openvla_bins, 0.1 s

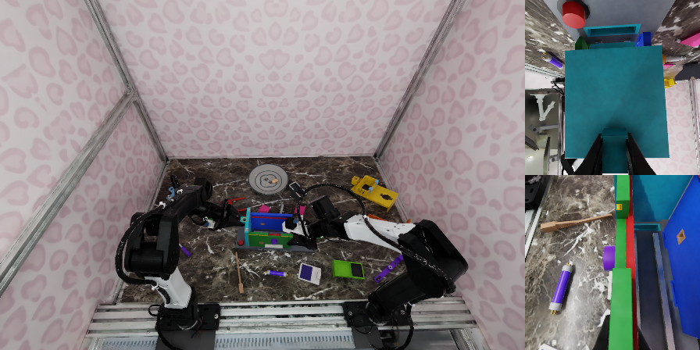R 103 246 842, -75 46 48, 1 -72 69, 10. L -77 170 832, 86 37 35, 6 -76 65, 22. Camera 874, 0 -66 -75

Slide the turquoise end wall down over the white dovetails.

128 128 128 128 128 128 0 128 130 130 128 128 128 0
